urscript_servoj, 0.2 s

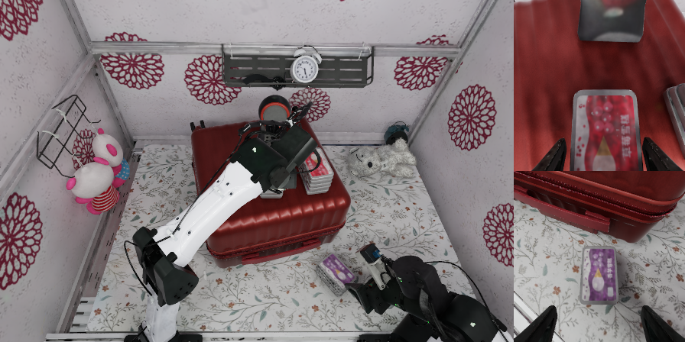R joints 39 22 31 -54 1 2, 138 -194 147, 57 43 -70, 61 -80 0, 80. L joints -48 111 126 -77 -28 -40, 347 33 302, 64 0 -77, -1 -100 -1, 71. Camera -121 77 879, 64 -2 -77, -1 -100 1
servoj([0.6793, 0.3856, 0.5405, -0.9406, 0.0088, 0.0335]) # right
rq_move(35) # right
servoj([-0.8335, 1.9375, 2.2022, -1.3458, -0.4805, -0.6994]) # left
rq_move(59) # left

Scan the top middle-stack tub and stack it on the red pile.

rq_move(33) # right
servoj([-0.8356, 1.9513, 2.2224, -1.3596, -0.4855, -0.7100]) # left
rq_move(117) # left
